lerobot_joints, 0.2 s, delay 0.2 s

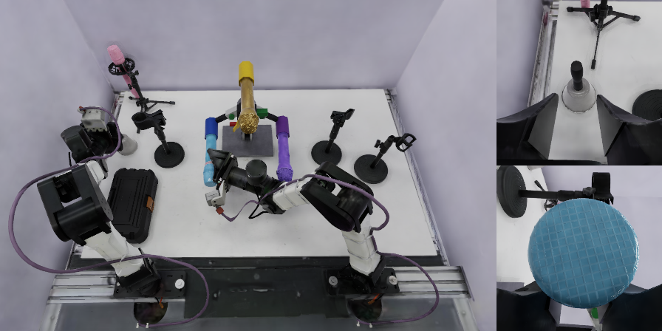R joints 50 119 56 60 -15 -93, 347 132 161, 41 91 -5, -2 7 100, 34. L joints 28 102 53 27 25 9, 456 474 131, 94 2 -34, 2 -100 0, 50. Camera -157 12 948, 51 1 -86, -1 -100 -1
{"right_j1.pos": 50.0, "right_j2.pos": 119.1, "right_j3.pos": 55.6, "right_j4.pos": 59.5, "right_j5.pos": -14.9, "right_j6.pos": -93.1, "right_grip.pos": 37, "left_j1.pos": 27.8, "left_j2.pos": 101.9, "left_j3.pos": 53.2, "left_j4.pos": 26.7, "left_j5.pos": 24.8, "left_j6.pos": 9.2, "left_grip.pos": 54}

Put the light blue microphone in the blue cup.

{"right_j1.pos": 49.9, "right_j2.pos": 119.4, "right_j3.pos": 55.7, "right_j4.pos": 59.1, "right_j5.pos": -14.7, "right_j6.pos": -93.9, "right_grip.pos": 95, "left_j1.pos": 27.8, "left_j2.pos": 101.9, "left_j3.pos": 53.2, "left_j4.pos": 26.7, "left_j5.pos": 24.8, "left_j6.pos": 9.2, "left_grip.pos": 54}
